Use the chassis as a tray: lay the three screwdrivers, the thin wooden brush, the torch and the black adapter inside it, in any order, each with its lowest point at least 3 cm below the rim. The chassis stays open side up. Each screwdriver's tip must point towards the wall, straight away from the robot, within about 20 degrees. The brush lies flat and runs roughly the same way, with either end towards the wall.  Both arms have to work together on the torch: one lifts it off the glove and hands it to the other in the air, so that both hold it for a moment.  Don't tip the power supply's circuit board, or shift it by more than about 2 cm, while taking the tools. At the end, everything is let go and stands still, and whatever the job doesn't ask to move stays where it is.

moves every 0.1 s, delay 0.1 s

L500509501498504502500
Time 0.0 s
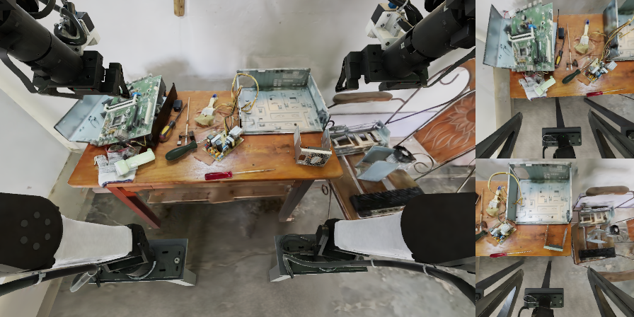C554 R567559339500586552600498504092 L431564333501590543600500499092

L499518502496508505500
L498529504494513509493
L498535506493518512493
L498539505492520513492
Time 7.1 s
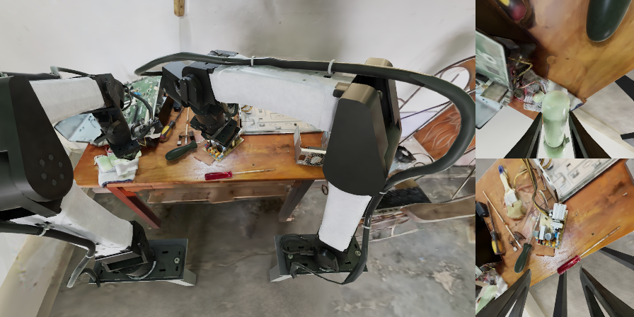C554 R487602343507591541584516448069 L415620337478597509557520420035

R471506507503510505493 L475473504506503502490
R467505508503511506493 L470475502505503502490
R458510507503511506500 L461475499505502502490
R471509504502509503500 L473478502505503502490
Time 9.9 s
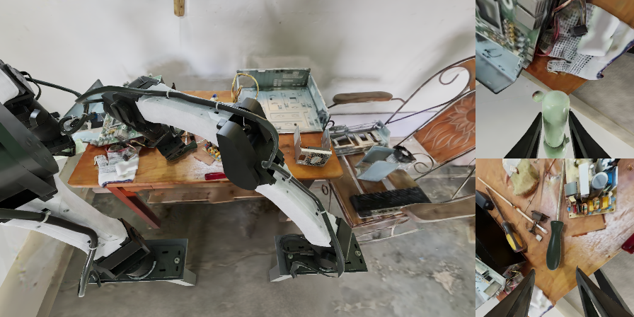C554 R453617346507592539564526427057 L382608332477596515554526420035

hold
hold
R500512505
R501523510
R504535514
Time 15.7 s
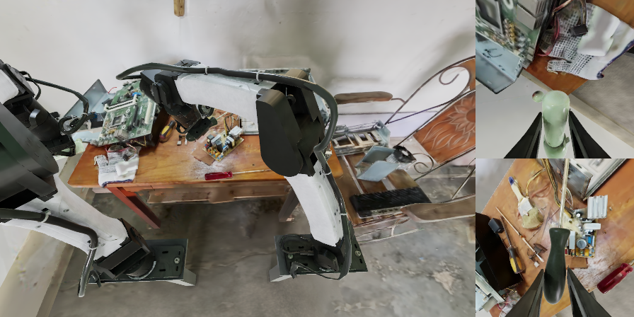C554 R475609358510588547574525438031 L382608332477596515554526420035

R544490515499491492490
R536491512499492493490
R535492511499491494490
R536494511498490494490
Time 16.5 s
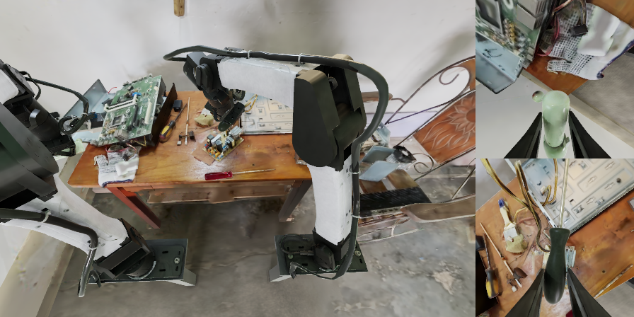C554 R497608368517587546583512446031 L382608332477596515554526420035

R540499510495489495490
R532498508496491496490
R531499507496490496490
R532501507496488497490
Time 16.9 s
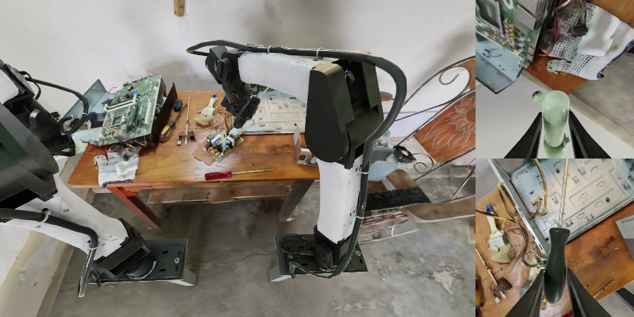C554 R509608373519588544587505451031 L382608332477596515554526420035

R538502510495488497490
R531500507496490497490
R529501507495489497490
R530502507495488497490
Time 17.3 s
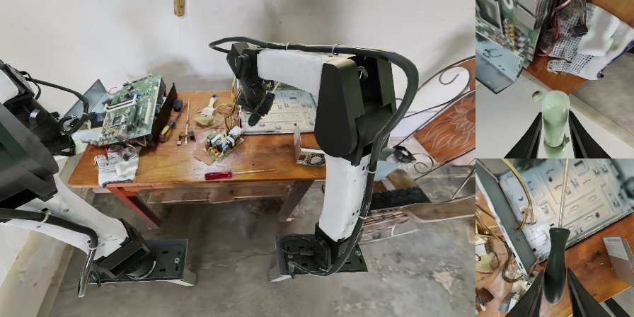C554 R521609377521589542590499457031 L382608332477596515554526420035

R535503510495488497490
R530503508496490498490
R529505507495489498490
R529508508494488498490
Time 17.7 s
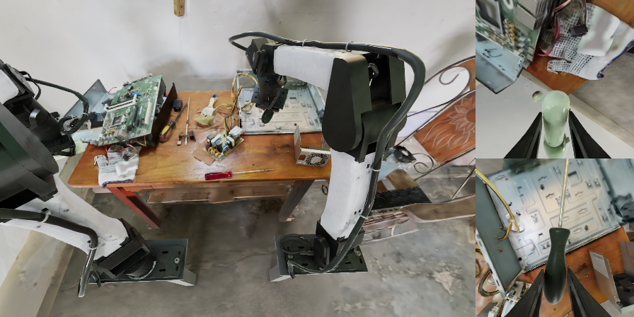C554 R532610382521589540593494464031 L382608332477596515554526420035

R535510510493488497490
R528510509494490498490
R526512512494489498490
R526512515493488498490
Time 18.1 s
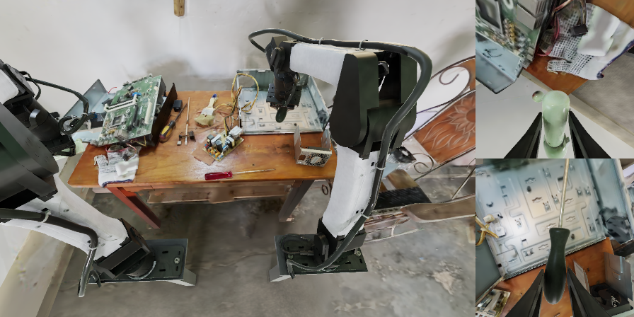C554 R543611384523590536595488471031 L382608332477596515554526420035

R532511518493488498490
R526509514494490498490
R525511512494489498490
R526511514494489498490
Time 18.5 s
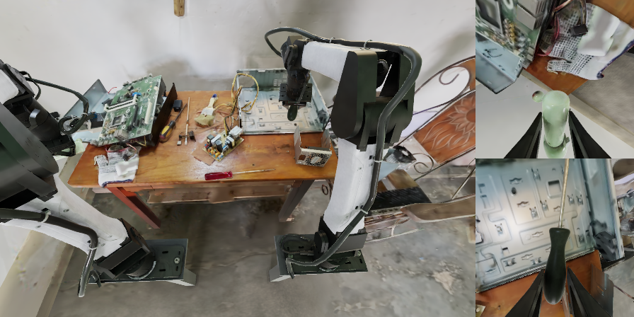C554 R554613389524591533596482479031 L382608332477596515554526420035

R533512516493488498490
R528511512494490499490
R524518512494490499490
R519522513494490500490
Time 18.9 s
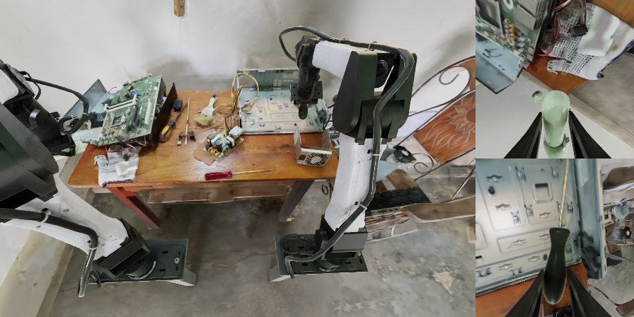C554 R566616394526592530596476487031 L382608332477596515554526420035

R517525513494491500490
R516523510495493501490
R509520507497494502490
R502518507499496502490
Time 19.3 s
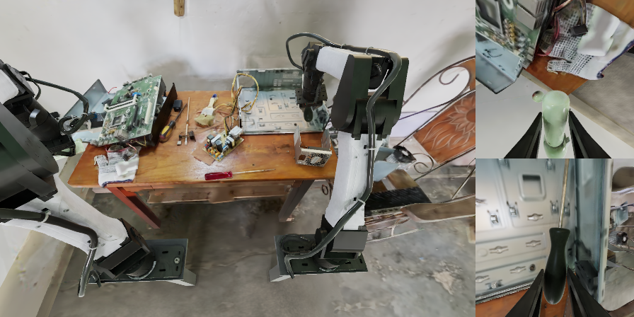C554 R572622396527593526596474494031 L382608332477596515554526420035

R497517507500497503490
R496519504499497503490
R496519502499498503490
R496520500499498503490
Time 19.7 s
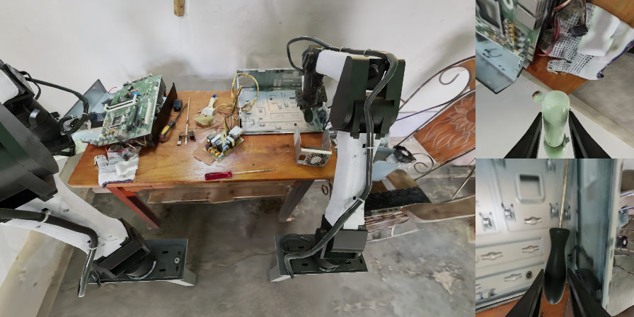C554 R573625398527592528596473495031 L382608332477596515554526420035

R496522498497498503490
R496525495496498503490
R496524495496498504490
R496521495496498504490
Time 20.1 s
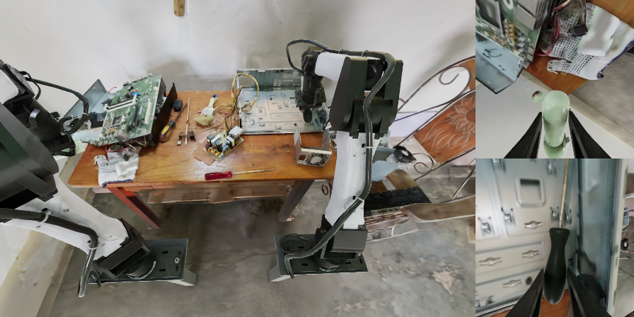C554 R573626400527592530596473495031 L382608332477596515554526420035

R496518494496498504490
R497517495497498503490
R497516495497499503490
R497516494497499503490
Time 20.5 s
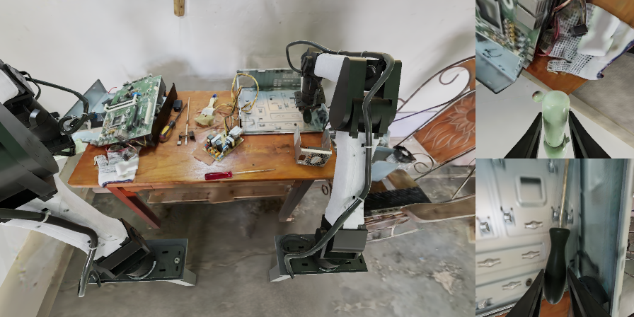C554 R572628400527592529596473496031 L382608332477596515554526420035

R497514495497499503490
R498509497498499502490
R500504499
R501504499
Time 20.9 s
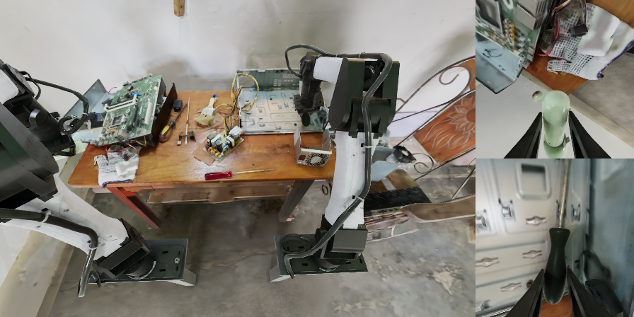C554 R572630399525593528597475497031 L382608332477596515554526420035

R501503499
R501503498
R501503498
R501503498
R501503498
R501503498
R501503498
R500503498
R500503498
R500501499 L510500504499497495490
R500498500 L520499507498495491490
L531499514499492486490
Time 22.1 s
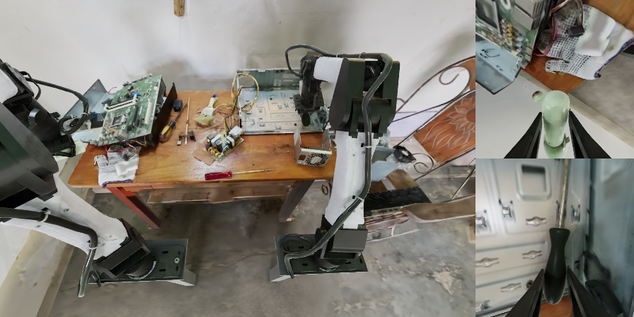C554 R572630399525593528597475497031 L383608331480597513556522420035

L540499519499491482490
L533500518500492485490
L534500518500490485490
R500498501 L539499518499489483490
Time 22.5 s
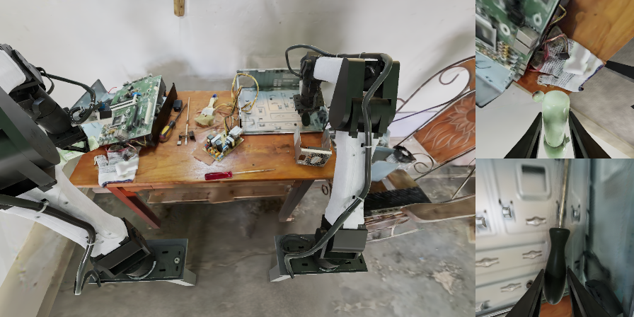C554 R572630399525593528597475497031 L393607335494599509563511423035

R500498501 L534499516499491485490
R500498501501500500514 L536499518499490484490
R500498501501499500514 L540499517498489482490
R500498500501499500512 L536500516498491485490
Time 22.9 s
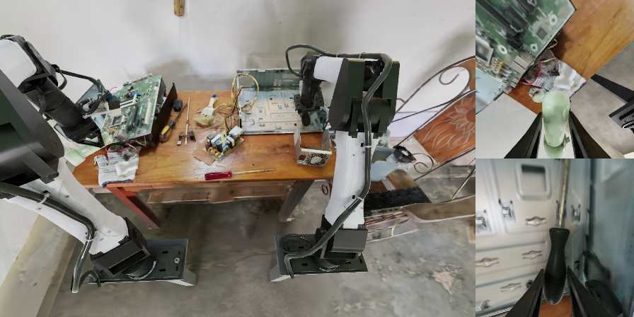C554 R572630399524593527597475497037 L402607338508600505570498428035

R498488499 L539500517498490483490
R496478498 L543499516496489481490
R495475499 L538499515497491484490
R489462501505499501500 L541499516496491483490
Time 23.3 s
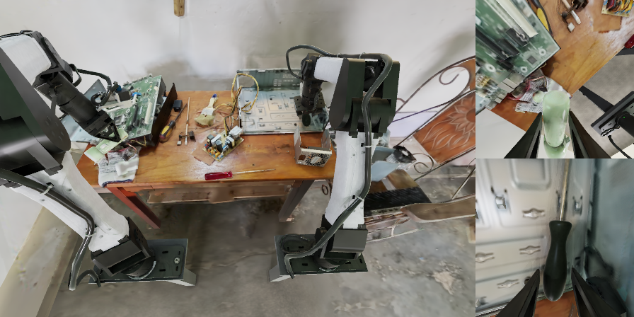C554 R572631396524594523597475498043 L413607342523597503574484434035

R484450500507499502500 L544498516495490481490
R484449501509499502500 L540498514496491483490
R473448500512499504500 L541498515495490483490
R464452494512499506500 L542497515494490482490
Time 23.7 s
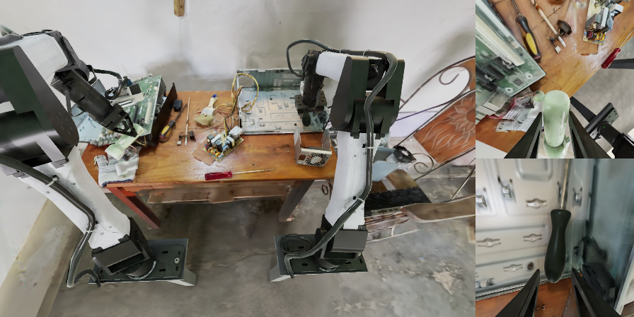C554 R571626393523595521597476499043 L424607346537593501575470441035

R462462487510499507500 L541497514494491482490
R460469482508499508506 L543498514494491481490
R459473481508500509506 L545496514493490481490
R462474482508500508500 L543496514493491482490
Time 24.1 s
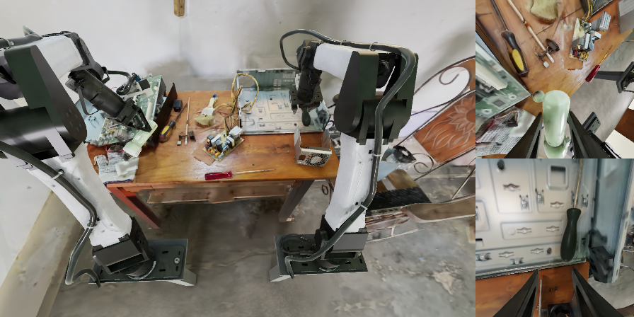C554 R560618388517595526598482501048 L436606351552585499573455449035

R460472482509500509500 L545495514492491481490
R459472481509500509500 L546495514491491480490
R462474482508500509500 L544495513491491482490
R461474481508500510506 L545494514491491481490
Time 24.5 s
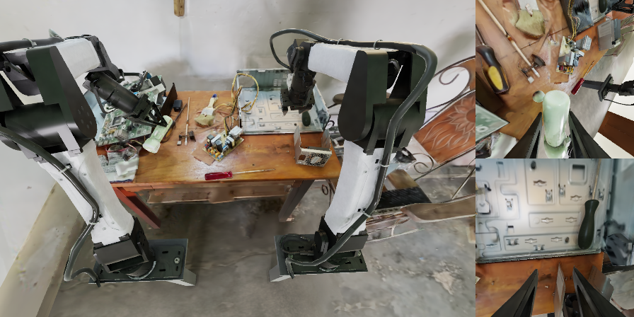C554 R550614382511595530599488502048 L447606354563578498569442457035

R460474479508500510506 L546493515491490481490
R462475480508501509500 L543494515491491481490
R461475480508500510500 L545494514490491481490
R461476479508501510500 L546494514489491480490
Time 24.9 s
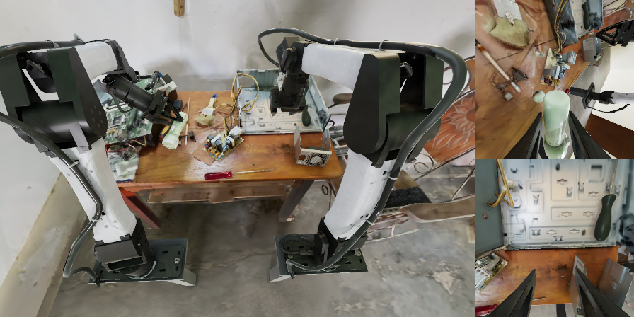C554 R539610376503594534600495503054 L458605358574567497563430466035

R464477479507501510500 L544493513489492481490
R462476478507500510506 L545493511487492480490
R461476477507500511506 L546494512486492479490
R464478478507500510500 L543494509486493480490
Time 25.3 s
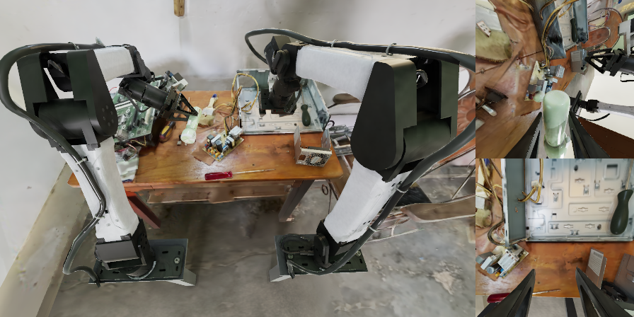C554 R527606369495593537600503505059 L472604364584554500553419474035

R463477477506501510500 L545495506483493480490
R463478476506501511500 L546496505481493479490
R465479478506501510500 L543498502480494480490
R466479477506501510505 L540498498477495481490
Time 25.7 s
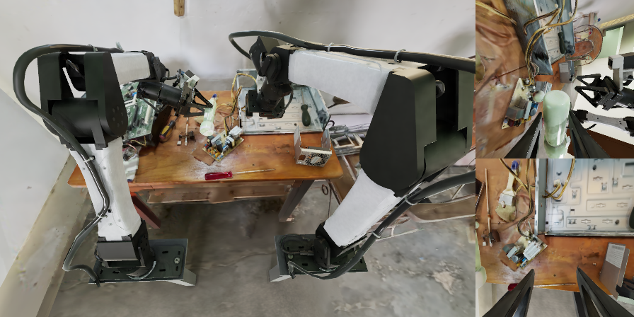C554 R517602363489591540599510506059 L483603370590543503543412479035

R468479479506501510505 L535498497478496483490
R471480480505501509500 L530498495479497484490
R477482484505502508500 L525498492480499487490
R481484486505502507500 L517498488482500490490
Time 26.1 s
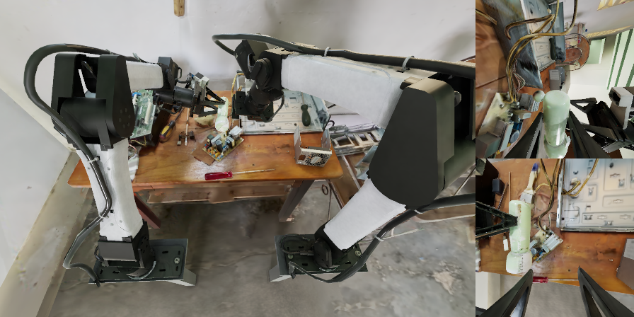C554 R506599357481589542598517508063 L493603373595530504530405491035

R484485487505501507500 L512497488486501493490
R487485488504501506500 L508499488490502494490
R489486490504501506500 L508499489493502495490
R490486491504501505500 L508499489495502496490
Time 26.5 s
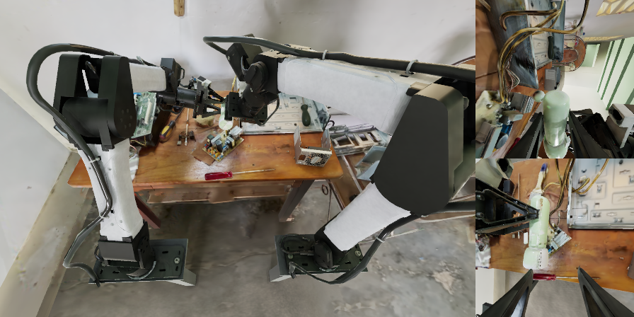C554 R502597354479588543598520508063 L494602373596528504528404498035

R490486491504501505500 L507500489495502496490
R490486491505501505500 L506497491496502497490
R490485491505501505500 L504495495499502497490
R493486493505501504500 L502495498
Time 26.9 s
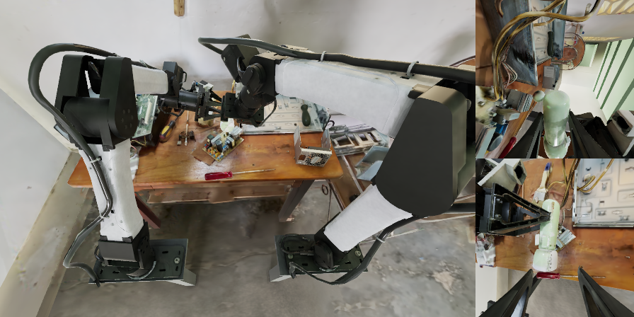C554 R499597353476587543597522508063 L495603371597525501525403503035

R496488495504501503500 L501496499
R499489497504501503500 L500498499
R499488497505501503500
R499489497505501503500
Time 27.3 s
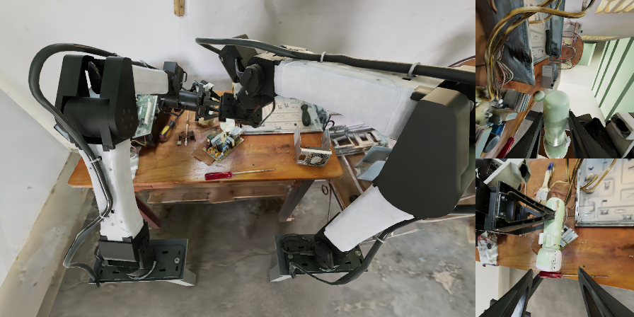C554 R498596352476587543597523508063 L496602370597524500524403503035

R499489497504501503500
R500490497503501502500
R500495499
hold
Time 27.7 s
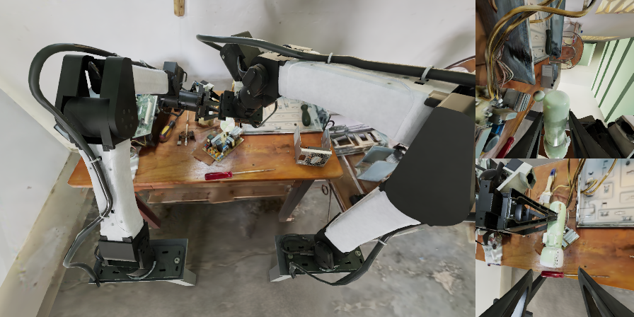C554 R498594351473585546596525509063 L496602370597524500524403503035

hold
hold
hold
hold
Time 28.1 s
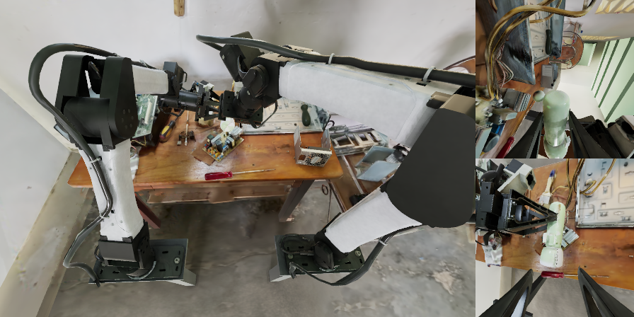C554 R498594351474585547596525508063 L496603370597524500524403503035

R496509504500501500500
R492517508500503500500
R492525510499505499500
R493531510497506498500
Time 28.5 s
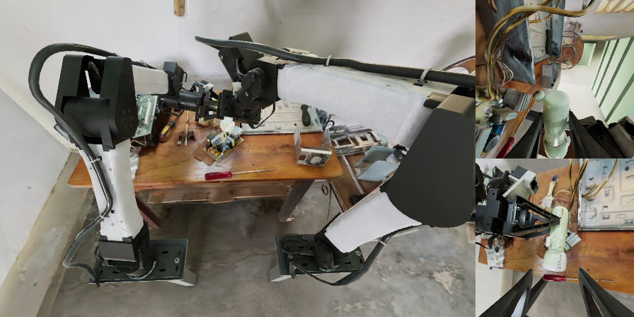C554 R496594353473582550596527508063 L496603370597524500524403503035

R496530507496505497500
R497523505497504497500
R498516504498503498500
R499513503498502498500
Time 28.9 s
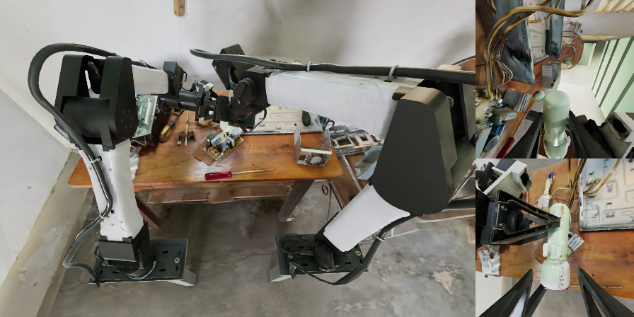C554 R494600355475583550596527503063 L496602370597524500524403502035

R501513501498501498500
R500512501497500498500
R500512501497500498494
R500511501497500498494
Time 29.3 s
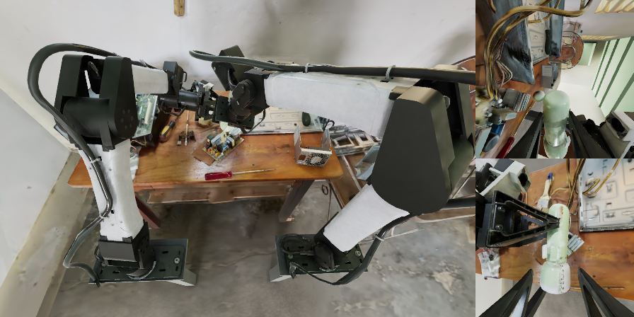C554 R494600356476583550596526502062 L496602370597524500524403502035

R500508501498500498488
R500504501499500499491
R500501501500500500460
R500499501500500500460
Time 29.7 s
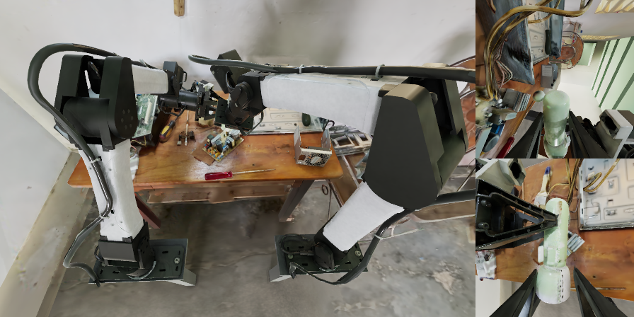C554 R494603356477584549597525502042 L496602370597524500524403502035

R501500501500500500460
R501499501500500500460
R500499501500500500460
hold
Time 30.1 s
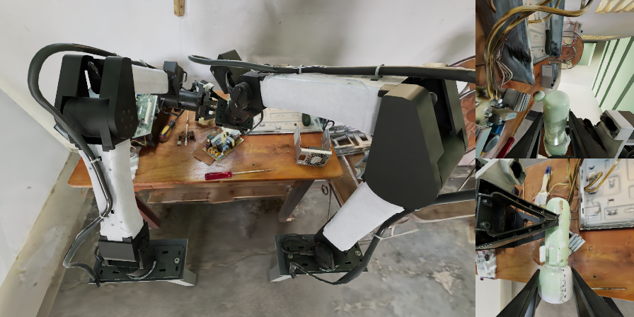C554 R494603356477584549597525502042 L496602370597524500524403502035

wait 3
L500500501500500500525
L500500501500500500525
L500500501500500500521
R498495502
R498493501
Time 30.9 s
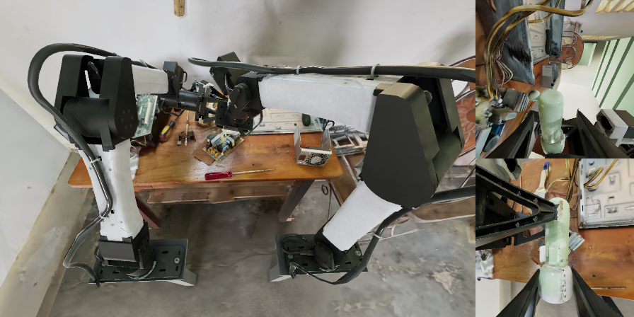C554 R494605355478585547597524502042 L496602370597524500524403502058

R499494501
R499494502 L486497499501501501500
R499494502 L472494497502502502500
R513495504 L474497496514507506500
R527495506 L479509498524512509500
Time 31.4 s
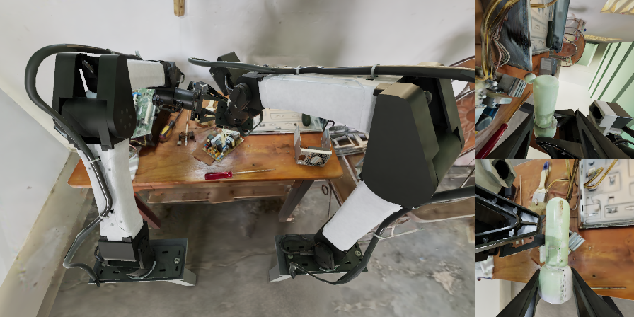C554 R494605355478585547597524502042 L492597366597525496525404510058

R536498514502500499490 L493524495523515511496
R539506517501499497490 L500532495521515512500
R536514519499497495490 L503532494517514512500
R524516509498496496490 L504527495510510510500
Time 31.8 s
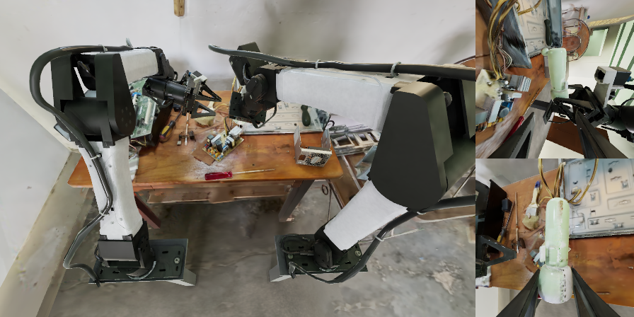C554 R505601363480583552597524499042 L488596364594534492533406488055

R522519512497495496490 L505526494508510510500
R523522517497495495490 L505525493507510511500
R529525523497496495490 L507524491508511512500
R520518517498497496490 L505521494506509509500
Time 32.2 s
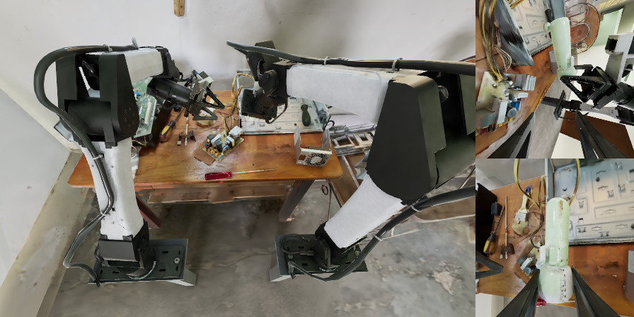C554 R516605370484584551598519499042 L491601361589544486539412473055

R518511520500496497490 L504519493506509509494
R519509525501496497490 L504517491507509510494
R526511531501497497490 L506517489509511512500
R519512521499497497490 L505514491507508510500
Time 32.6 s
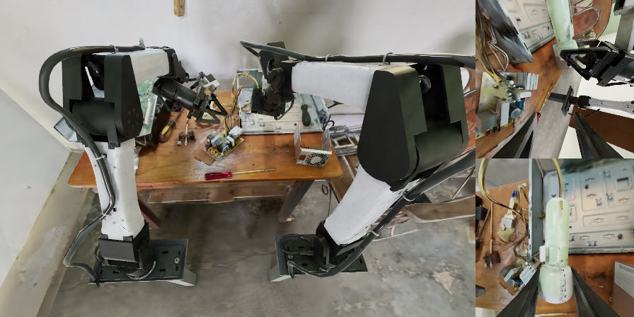C554 R524607378487584553599516499042 L493604358584551482543417464050

R518512520499496497490 L504512490507509510500
R520510524500496498490 L503513488508509510500
R527512529500497497490 L505515486509511511500
R520512521499497498490 L503513488507508509500
